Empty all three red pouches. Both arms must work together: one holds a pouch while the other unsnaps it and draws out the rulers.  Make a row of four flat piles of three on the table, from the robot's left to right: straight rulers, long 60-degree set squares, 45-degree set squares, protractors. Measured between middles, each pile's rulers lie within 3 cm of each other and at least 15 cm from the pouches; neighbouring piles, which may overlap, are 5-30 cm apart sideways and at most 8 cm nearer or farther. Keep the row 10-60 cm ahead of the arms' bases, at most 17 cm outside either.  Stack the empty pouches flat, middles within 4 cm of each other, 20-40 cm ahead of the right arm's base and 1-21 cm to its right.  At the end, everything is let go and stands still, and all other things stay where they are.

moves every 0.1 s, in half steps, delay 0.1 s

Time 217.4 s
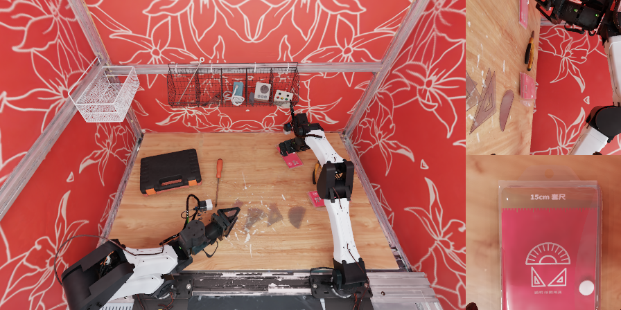C550 R569710428492593536595496531093 L501686336576515564514401507059

R500540500
R500536503
R500534503
R499534502
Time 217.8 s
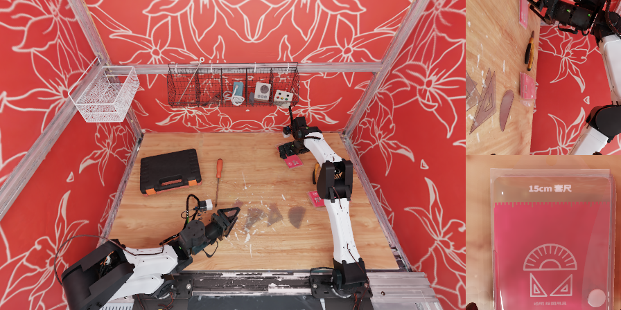C550 R569715428492593536595497531093 L501686336576515564514401507059

R497528500
R498522499
R500518500
R500518497
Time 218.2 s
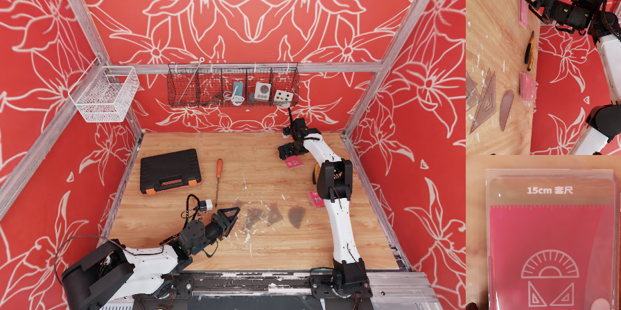C550 R569716429492593537595496531093 L501686336576515564514401507059

R501518496
R501518496
R499518494
R498514496
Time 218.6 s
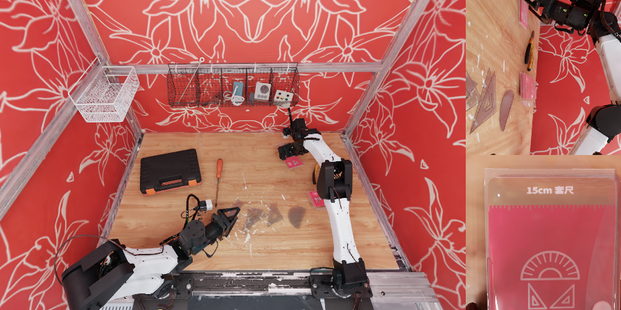C550 R569717429492593536595496531093 L501686336576515564514401507059

R500512497
R501512496
R502512494
R500512493
R502510494
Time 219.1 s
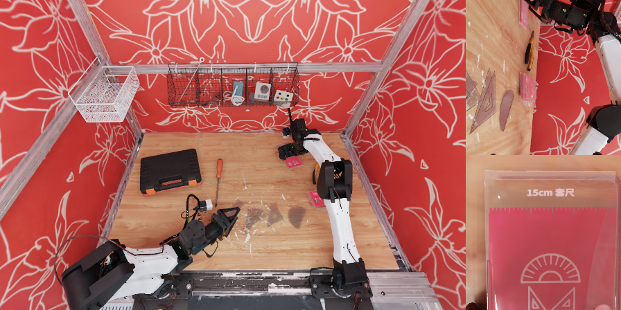C550 R569717429491592537595496531093 L501686336576515564514401507059

R499510494
R502510494
R502510494
R502510494
R499510494
R499510494497500500483
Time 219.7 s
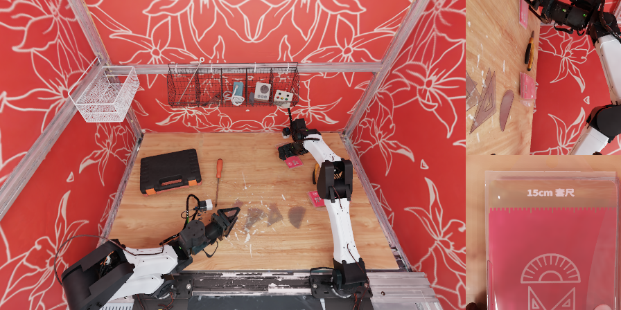C550 R569717429491592537595496531093 L501686336576515564514401507059

R502510494497500500483
R504508495497500500491
R501508496497500500492
R501508496497500500492
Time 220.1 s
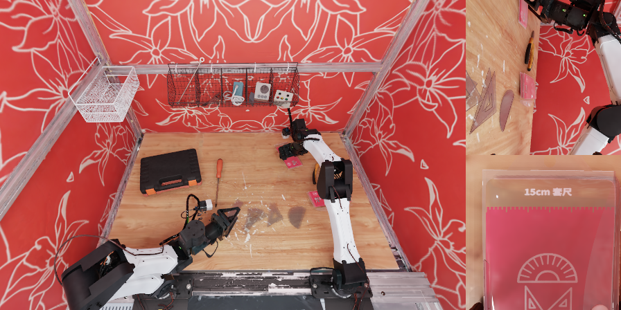C550 R568717429490592537595497532085 L501686336576515564514401507059

R501508496497500500492
R501508496
R501508496
R501508496
R501508496
R501508496
R501508496
R501508496
R501508496
R501508496
R501508496
R501508496
R501508496
R501508496
R505496486491506498490
R508486476487510498490
R502446474490524500490
R495408474496536502490
R469378454505554506490
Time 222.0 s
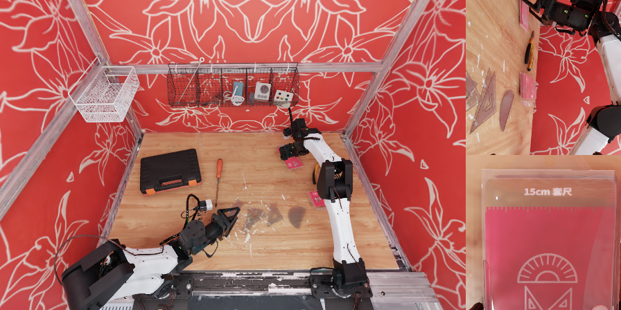C550 R570716425494595531597498525085 L501686336576515564514401507059

R444350438513566510490
R419354399512574511490
R405364386514580511490
R408394373513586510490
